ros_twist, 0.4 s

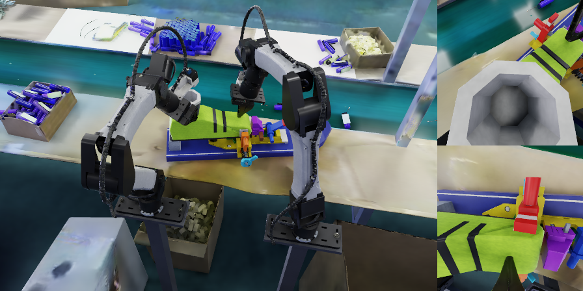R 302 11 135, -6 24 -97, 25 -94 -25, 0. L 240 172 175, 54 -24 -80, -47 -88 -5, 84. Camera -579 -89 970, 66 12 -74, 19 -98 0

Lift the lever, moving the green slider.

right_twist: {linear: {x: 0.003, y: 0.004, z: 0.016}, angular: {x: 0.01, y: -0.02, z: 0.00}}
right_gripper: {position: 0.000}
left_twist: {linear: {x: 0.001, y: -0.002, z: -0.001}, angular: {x: -0.02, y: 0.00, z: 0.01}}
left_gripper: {position: 0.085}
